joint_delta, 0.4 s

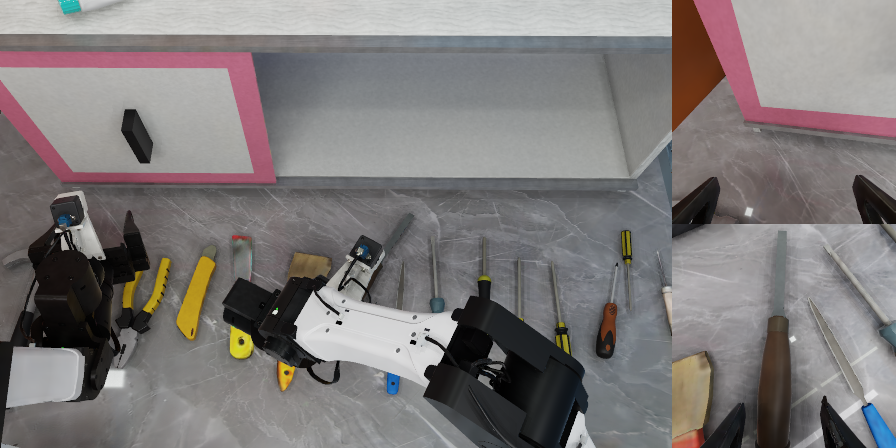R joints 62 121 83 -55 38 95, 265 -28 32, 50 -35 -79, -53 -85 4, 55. L joints -1 90 15 58 -13 -2, 361 339 84, 92 22 -34, 20 -98 -8, 96. Camera -1 -9 879, 42 1 -91, 0 -100 -1

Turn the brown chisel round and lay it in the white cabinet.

R498520490542536518501
